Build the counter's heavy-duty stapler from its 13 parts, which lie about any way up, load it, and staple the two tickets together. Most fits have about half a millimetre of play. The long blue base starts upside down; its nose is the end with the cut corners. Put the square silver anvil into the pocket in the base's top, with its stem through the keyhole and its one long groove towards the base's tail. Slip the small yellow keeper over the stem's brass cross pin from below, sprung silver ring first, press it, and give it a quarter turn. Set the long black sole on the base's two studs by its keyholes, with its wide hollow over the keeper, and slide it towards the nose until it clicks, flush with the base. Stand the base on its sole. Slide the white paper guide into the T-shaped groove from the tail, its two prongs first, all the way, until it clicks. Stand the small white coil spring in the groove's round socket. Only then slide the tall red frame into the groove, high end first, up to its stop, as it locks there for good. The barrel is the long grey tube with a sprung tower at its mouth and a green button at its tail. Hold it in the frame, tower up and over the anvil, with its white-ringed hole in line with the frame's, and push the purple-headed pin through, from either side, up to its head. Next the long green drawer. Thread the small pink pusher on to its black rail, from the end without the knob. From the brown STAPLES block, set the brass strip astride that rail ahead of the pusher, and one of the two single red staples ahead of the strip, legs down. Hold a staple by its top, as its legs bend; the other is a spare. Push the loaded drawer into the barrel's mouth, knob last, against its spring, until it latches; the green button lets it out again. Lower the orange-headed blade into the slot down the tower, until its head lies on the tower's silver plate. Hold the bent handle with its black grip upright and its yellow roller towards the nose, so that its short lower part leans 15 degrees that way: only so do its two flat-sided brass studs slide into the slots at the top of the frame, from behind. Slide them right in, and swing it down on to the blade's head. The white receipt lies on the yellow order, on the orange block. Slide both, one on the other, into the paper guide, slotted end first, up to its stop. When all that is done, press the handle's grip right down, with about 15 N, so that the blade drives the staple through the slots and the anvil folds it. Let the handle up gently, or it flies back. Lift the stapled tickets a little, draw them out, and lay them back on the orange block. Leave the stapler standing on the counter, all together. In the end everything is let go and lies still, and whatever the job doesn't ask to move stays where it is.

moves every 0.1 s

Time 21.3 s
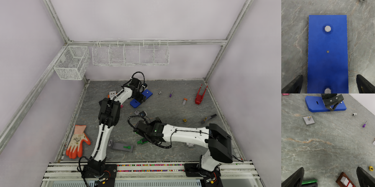C551 R515692345502567574585460534092 L499715414536587535570501428089

L501515506
L501515505
L501515505
L500514503
L500510501
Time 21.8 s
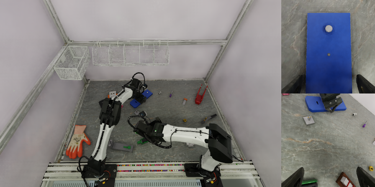C551 R515692345502567574585460534092 L500719415535587535570500428089

L500503501
L500499502
L499498502
hold
hold
